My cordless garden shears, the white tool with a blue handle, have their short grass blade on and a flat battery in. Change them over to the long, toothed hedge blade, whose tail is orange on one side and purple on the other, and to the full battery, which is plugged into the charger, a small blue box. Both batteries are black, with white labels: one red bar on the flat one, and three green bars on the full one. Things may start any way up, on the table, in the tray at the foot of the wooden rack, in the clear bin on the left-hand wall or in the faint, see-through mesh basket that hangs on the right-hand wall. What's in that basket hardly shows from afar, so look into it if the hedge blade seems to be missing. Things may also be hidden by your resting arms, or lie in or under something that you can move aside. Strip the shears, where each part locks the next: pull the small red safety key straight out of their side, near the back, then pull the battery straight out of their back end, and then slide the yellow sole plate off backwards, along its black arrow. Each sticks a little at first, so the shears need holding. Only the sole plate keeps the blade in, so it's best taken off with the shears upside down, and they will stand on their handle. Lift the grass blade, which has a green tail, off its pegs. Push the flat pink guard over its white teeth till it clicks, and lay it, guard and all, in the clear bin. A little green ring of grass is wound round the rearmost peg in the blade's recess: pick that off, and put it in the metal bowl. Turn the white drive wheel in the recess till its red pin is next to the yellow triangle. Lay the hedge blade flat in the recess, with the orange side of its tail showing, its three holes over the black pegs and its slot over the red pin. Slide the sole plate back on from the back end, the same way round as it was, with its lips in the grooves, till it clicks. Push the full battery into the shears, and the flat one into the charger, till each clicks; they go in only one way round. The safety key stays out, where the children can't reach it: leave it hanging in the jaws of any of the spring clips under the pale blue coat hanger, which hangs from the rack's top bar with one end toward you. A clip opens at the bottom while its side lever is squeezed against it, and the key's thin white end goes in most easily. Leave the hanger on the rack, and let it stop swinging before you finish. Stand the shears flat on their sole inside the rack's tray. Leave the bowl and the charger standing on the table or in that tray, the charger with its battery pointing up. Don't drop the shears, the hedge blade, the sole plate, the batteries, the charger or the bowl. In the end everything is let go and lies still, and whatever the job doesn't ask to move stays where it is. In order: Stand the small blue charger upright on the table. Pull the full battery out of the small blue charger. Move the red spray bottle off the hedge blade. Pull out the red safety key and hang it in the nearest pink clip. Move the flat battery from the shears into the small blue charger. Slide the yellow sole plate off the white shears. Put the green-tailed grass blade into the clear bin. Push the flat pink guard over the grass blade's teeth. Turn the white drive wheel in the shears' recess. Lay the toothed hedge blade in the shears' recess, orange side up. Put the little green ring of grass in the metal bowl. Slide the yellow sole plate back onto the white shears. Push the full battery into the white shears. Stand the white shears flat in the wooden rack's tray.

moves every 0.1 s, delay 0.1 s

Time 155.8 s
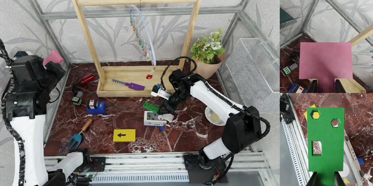C556 R519677339439577481539550578022 L413611358482539590574445539024

R484479508491509513490 L515475489522490491490
R482478509491510514490 L527482486521493489490
R485480509493508512490 L514480487519492490490
R484480508493508512490 L508480485518491488490
R484480507492509513490 L509484484517491486490
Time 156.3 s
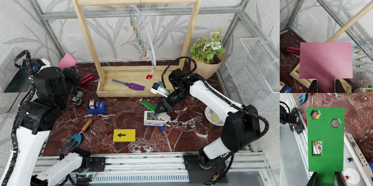C556 R516674339432570478542562566022 L427612355486528595570435530024

R482480507490510514490 L521490480516496484490
R485483506492507512490 L511488484514494486490
R486483505492507512490 L507489484512493484490
R485482505491508512490 L508491482510494482490
R484482505490509513490 L518499479509499481490
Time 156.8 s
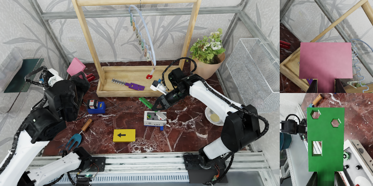C556 R512672340424561479544572554022 L438614349492521597563425521024

R487482505493507512490 L509498484507497483490
R487479505494507512490 L507500484506496483490
R485476504494508513490 L509500483505497481490
R484475503493508514490 L518507479504501481490
R486474502495506513490 L509505485504499484490
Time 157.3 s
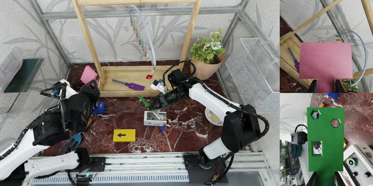C556 R508671341418553481544582537022 L451619342504519598552416514024

R486472504495506514490 L508505485503498483490
R485472505495507514490 L511504484503499482490
R485472504494508515490 L519506481503502480490
R487473504497506513490 L512506487503500484490
R486470505497506514490 L513505488502499483490
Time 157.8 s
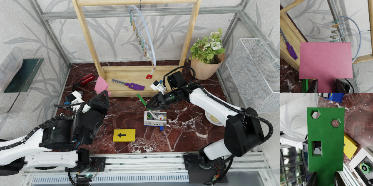C556 R504670341412544484541589519022 L462626334517518597540409510024

R486469506497507514490 L517504486502500481490
R485470505496508515490 L524506483502502480490
R487470505498506513490 L518504487502501483490
R487468506499506514490 L517502488502500482490
R486466507499507514490 L519500486502501480490
